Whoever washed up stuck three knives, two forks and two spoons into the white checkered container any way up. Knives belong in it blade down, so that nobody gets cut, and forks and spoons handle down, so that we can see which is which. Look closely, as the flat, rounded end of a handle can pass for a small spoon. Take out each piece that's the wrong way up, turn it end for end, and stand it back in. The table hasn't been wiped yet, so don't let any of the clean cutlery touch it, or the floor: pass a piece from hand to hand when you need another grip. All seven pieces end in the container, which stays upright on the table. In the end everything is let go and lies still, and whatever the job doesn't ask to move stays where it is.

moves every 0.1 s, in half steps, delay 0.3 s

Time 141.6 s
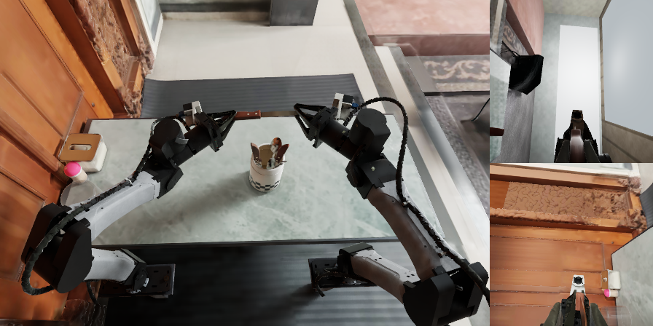C559 R532628369431507572512599502024 L495635370578493563489401503012

R545544445491496489500 L489492509508508515490
R540556448492490479500 L480486520515516530490
R538556448498488466500 L473474527522522541490
R532556449501484456500 L473468527525528547490
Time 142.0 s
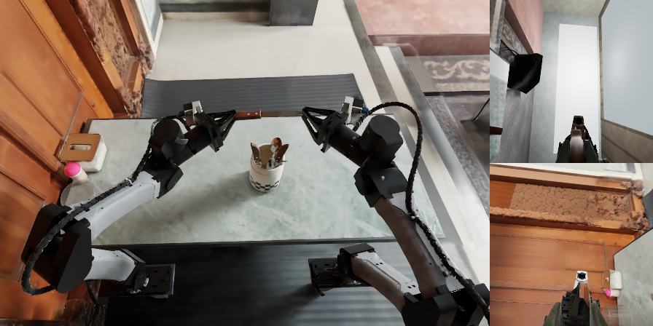C559 R537626363432504573511599505024 L495634370578493562489401503012

R524562452501482452500 L484476516524534551490
R523558454504480450500 L489488511522536555490
R522562452506480450500 L493498505520534555490
R522566452506480448500 L496504502520534555490
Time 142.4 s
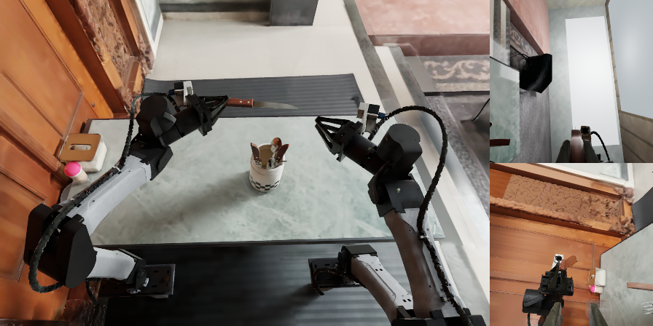C559 R544627356432510573525596511024 L489626376582499557504400492012

R520570450506480450500 L498510498520532555490
R520570450505482452500 L498514496520530555490
R520580448501482460500 L505522493520526555490
R518584450496484467500 L507528491518522552490
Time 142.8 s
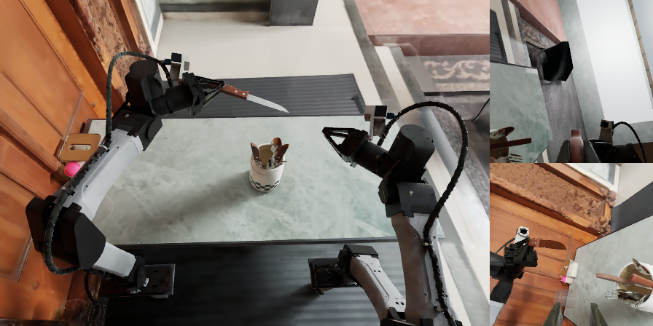C559 R549631352432520570547586521024 L487619381587513547526406477012

R511572459492486479500 L507534489511516542490
R501554472489490491500 L507538489513514544490
R496538485486494498500 L514536485517516546490
R497534492486496502500 L522530486523518549490
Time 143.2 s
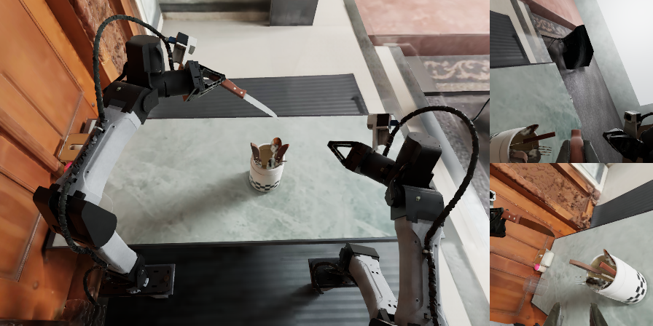C559 R554637346435529570563572529024 L488617383587528541544418462012

R497534492485496504500 L522532482523518549490
R499534492483498504500 L514536483516514540490
R497532492483498506500 L510536487511510531490
R497532492483498506500 L507534491507508525490
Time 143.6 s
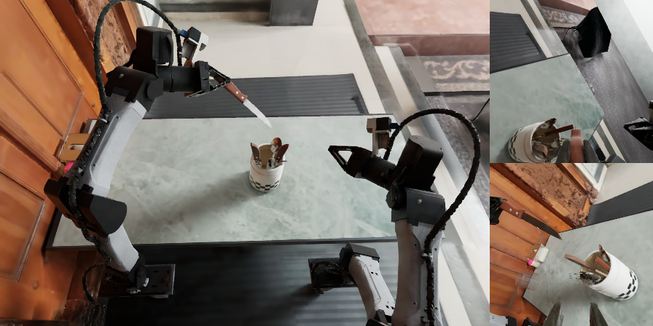C559 R554638345435531569566568532024 L491618382583541539556433451012

R497532492483498506500 L511528493507506523490
R499532492483498506500 L515520494508506519490
R499532492483498506500 L509510495505506509490
R499534492483498506500 L502502500502504500490
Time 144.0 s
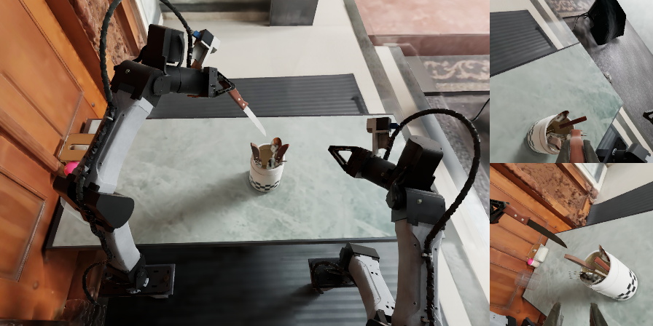C559 R554638345435531569566568532024 L493621379578550537562445444012

R497532492483498506500
R497532492483498506500 L504502498
R497534492483498506500
R497534492483498506500
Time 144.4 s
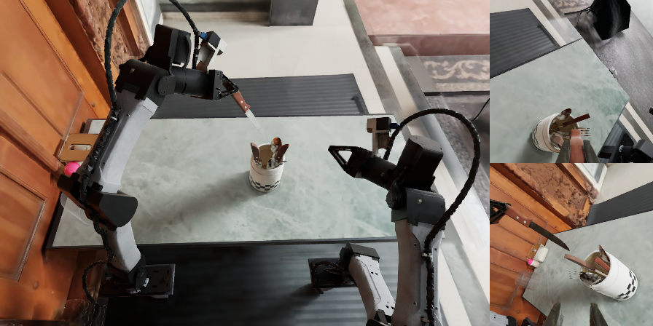C559 R554638345435531569566568532024 L495622378577552537563449441012

R497534492483498506500 L504502498
R497532492483498506500
R499532492483498506500
R499532494483498506500
R499532492483498506500
R497532492483498506500
R497532492483498506500
R497532492483498506500
R497532492483498506500
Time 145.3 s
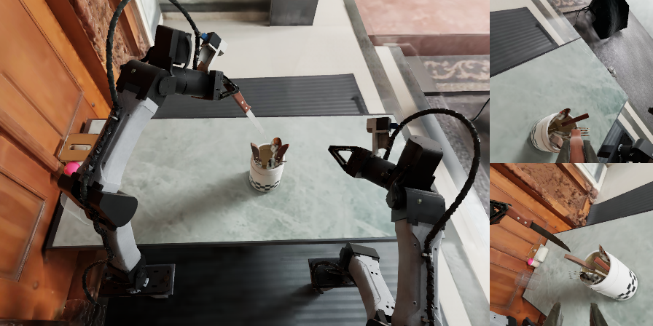C559 R554638345435531569566568532024 L496622378578552536562448441012

R497532492483498506500
R497530494485498506500
R497530494485498504500
R497530494485498504500
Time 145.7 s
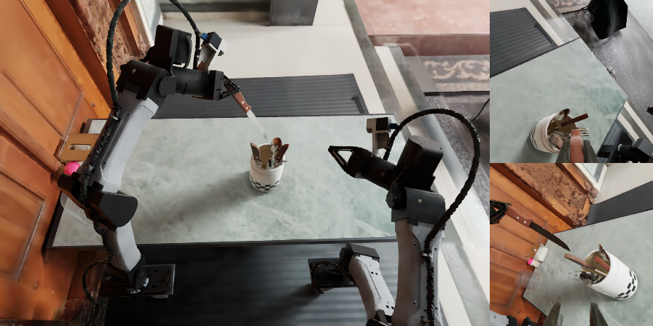C559 R554638345435531569566568531024 L496622378578552536561448440012

R497528494485498504500
R499528494487498505500
R499528494487498505500
R499526494487498505500
R497526494487498505500 L514522500504504515490
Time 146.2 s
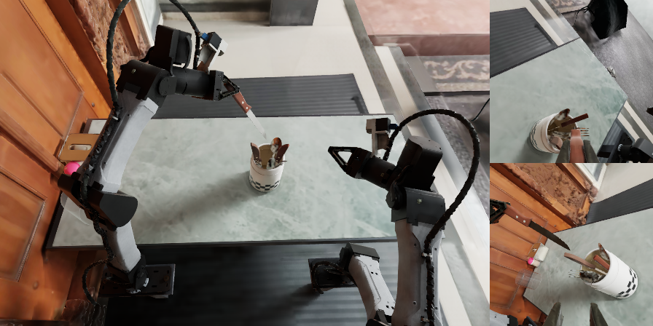C559 R554639345435532569566569531024 L496622378578552536561448440012

R497526494487498505500 L530546499509508527490
R497526494487498505500 L546564501512512538490
R499526494487498505500 L556580500511514542490
R499526494487498505500 L554588506514514540490
R496524496489498505500 L547588511516512538490
R496520496492498503500 L533568514515508530490
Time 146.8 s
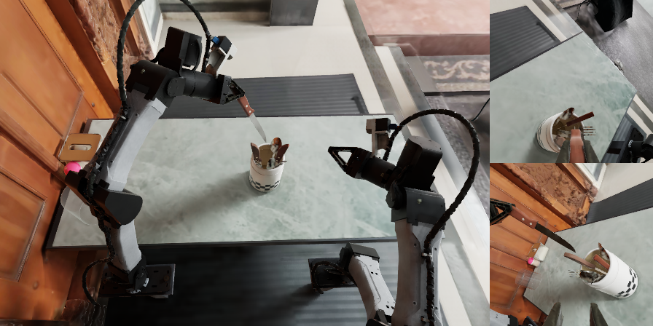C559 R554639345435532569566569531024 L501626378575557534562457435012

R498518496492498503500 L535574512513508528490
R498514496492498503500 L537582508513510528490
R498514496494498503500 L540582503515510528490
R498514496494498503500 L540580499517512526490
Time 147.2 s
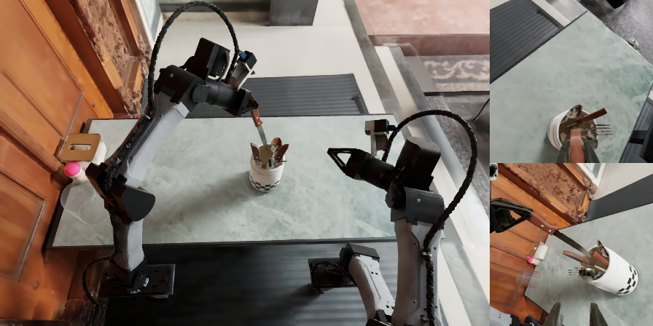C559 R554640344434533568566570529024 L508636377569565532562471427012

R498512496494498503500 L536576500518510522490
R498512496494498503500 L530572501518508520490
R498514496494498503500 L526566501518508518490
R498512496494498503500 L522560500518506516490
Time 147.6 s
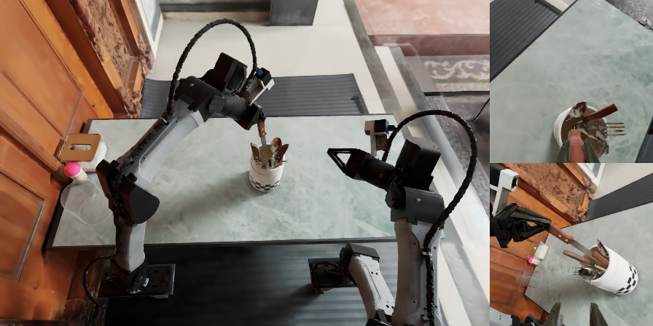C559 R554640344434533568565570529024 L514648375563571530558482421012

R498512496494498503500 L518556504515504514490
R498512496494498503500 L511548507511500513490
R498514496494498503500 L509534511509498509490
R498514496494498503500 L509532511505496509490
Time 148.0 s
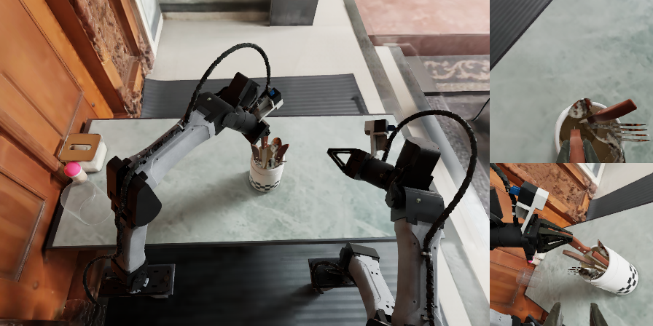C559 R554640344434533568565570529024 L518662373557576529555491417012

R498512498494498503500 L507534507501496508490
R498512498494498501500 L503536508497492512490
R498512498494498501500 L499542510493490511490
R498512496 L495544511488488513490
